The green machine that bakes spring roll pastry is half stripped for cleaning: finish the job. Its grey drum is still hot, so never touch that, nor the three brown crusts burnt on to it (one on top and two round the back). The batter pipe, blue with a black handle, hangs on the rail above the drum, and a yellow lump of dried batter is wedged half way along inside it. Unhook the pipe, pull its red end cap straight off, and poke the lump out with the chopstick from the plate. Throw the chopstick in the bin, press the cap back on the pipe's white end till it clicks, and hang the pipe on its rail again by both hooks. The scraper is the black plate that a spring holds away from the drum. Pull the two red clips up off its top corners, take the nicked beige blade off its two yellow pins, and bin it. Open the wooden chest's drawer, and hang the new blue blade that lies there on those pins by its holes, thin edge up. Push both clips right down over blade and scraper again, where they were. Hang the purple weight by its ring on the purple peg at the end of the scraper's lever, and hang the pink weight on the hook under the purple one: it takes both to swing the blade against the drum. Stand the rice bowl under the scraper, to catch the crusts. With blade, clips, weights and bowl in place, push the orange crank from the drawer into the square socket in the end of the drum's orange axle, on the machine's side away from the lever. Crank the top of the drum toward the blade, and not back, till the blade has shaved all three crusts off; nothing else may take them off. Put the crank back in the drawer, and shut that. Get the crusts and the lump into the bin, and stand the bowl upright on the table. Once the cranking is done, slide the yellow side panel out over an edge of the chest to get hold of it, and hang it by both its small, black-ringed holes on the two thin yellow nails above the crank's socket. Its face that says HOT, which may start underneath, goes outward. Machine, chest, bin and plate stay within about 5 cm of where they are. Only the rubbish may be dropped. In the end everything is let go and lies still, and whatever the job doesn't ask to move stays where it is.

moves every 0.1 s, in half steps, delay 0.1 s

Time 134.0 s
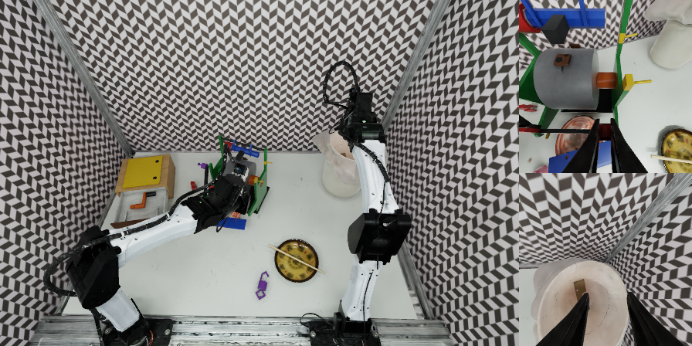C551 R580638411546551573587456476050 L480677371531561573592499461016

hold
hold
L498504499
L498504499
L498504499
L498504499
L498504499
hold
L498504499
L498504499
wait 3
L498502499499500502526
L498502499499500502526
L500500500500500500521
L509476509505500494500
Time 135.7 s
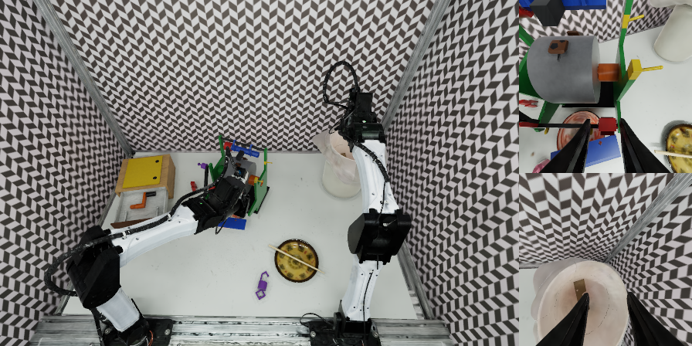C551 R580638411546551573587456476050 L478681369528565570592502461040

L513460513511500487500
L515458514511500487500
L513458513510500489500
L513462511509500491500
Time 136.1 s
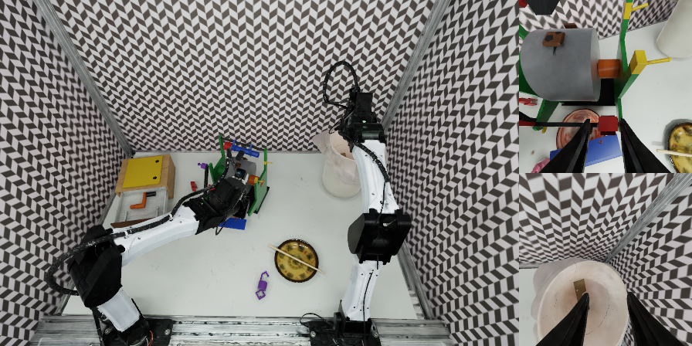C551 R580638411546551573587456476050 L478682369528565570592502461040

L509468509508500493500
L506478505505500494500
L501486503
L498490499
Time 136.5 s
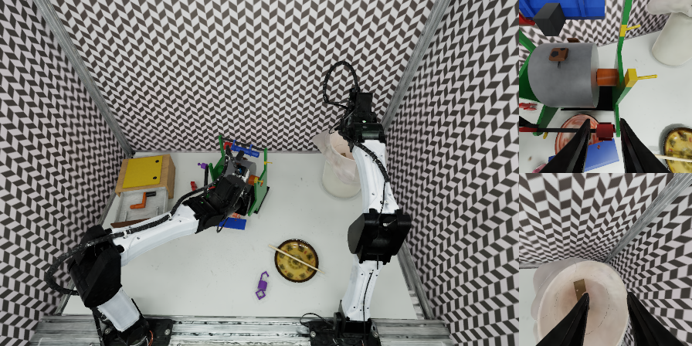C551 R580638411546551573587456476050 L480679371530562572592500461040

L499492497
L499492497
L498496499
hold
